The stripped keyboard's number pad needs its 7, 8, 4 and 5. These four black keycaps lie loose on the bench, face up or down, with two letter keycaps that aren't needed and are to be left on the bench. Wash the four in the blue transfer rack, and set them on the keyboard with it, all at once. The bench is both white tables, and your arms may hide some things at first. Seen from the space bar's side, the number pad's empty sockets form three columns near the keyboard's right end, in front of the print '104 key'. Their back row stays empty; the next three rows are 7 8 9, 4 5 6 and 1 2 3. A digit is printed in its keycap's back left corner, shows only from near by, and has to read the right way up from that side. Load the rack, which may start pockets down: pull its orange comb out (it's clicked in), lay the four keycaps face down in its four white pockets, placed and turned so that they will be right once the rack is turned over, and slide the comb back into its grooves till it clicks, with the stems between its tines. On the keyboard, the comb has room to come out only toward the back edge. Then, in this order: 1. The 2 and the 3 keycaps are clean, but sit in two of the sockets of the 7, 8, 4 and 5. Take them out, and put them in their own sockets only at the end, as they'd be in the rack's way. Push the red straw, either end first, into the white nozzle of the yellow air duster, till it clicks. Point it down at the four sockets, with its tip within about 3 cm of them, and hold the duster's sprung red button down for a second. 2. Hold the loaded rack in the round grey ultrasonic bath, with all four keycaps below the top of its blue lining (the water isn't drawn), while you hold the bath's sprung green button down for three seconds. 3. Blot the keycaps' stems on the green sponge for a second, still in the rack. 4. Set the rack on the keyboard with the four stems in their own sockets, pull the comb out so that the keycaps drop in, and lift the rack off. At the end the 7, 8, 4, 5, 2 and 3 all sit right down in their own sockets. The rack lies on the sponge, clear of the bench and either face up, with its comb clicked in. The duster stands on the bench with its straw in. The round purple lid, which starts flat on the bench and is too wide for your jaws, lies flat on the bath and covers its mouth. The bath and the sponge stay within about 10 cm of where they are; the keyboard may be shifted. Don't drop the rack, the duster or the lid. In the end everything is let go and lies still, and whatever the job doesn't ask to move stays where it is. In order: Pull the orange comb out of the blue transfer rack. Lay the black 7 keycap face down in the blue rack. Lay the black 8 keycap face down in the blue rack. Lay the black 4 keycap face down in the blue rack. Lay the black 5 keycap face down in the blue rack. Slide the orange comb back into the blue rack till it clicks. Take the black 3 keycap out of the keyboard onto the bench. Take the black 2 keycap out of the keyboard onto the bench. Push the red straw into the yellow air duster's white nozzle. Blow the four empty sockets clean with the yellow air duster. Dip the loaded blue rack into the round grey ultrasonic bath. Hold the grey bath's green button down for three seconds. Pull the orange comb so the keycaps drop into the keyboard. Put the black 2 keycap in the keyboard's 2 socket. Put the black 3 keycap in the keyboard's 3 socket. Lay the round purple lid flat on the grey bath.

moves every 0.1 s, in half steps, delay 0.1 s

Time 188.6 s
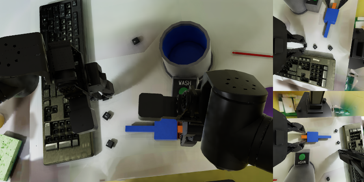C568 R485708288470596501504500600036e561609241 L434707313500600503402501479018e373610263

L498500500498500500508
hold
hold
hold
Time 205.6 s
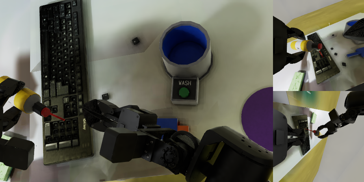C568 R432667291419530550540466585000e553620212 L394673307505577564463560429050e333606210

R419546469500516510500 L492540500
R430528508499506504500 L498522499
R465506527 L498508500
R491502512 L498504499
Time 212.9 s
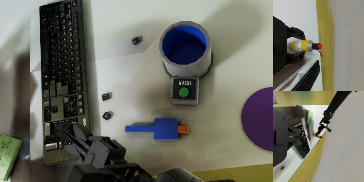C568 R420673287422527557549469582000e540628205 L340700344513535593599499486070e360628219

L499506496498500500511
L499504496
L499504496
L497506495
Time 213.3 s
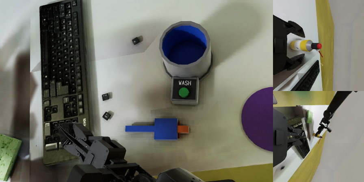C568 R420673287422527557549469582000e540628205 L341700344513535593599499486076e360628217

L495506495
L489490453
L484472413
L481468390
L483466391
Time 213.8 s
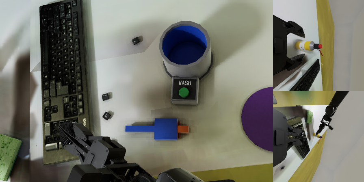C568 R420673287422527557549469582000e540628205 L339695331513536592599499486076e357627205

L489482433
L492498475
hold
hold
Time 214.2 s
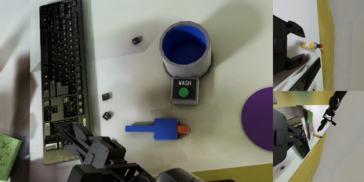C568 R420673287422527557549469582000e540628205 L338693323513536592599499486076e354624194

hold
hold
hold
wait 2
R549512491500498500500 L552502486492516508460
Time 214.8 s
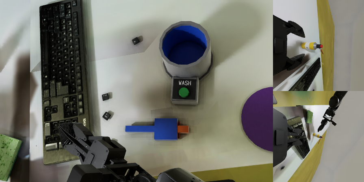C568 R420673287422527557549469582000e543626205 L337693323513536592599499486076e353623193

R601522483500496500500 L604504472483532516460
R627538481497496495500 L632500467482538519464
R624536477497496495500 L632500465480538521482
R622534476497496497500 L634498467482540519493
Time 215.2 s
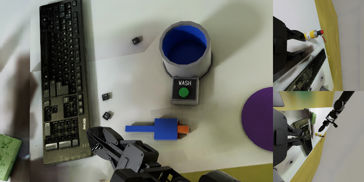C568 R445677282420526554546470584000e556617205 L362694316530553579591510460034e347617190

R624538477 L634496467484540518500
R625538479497496497500e543454498 L634498467485540516500
R624538477495496495500 L634496469487542513500
R577528488497498495500 L633496469487544513500
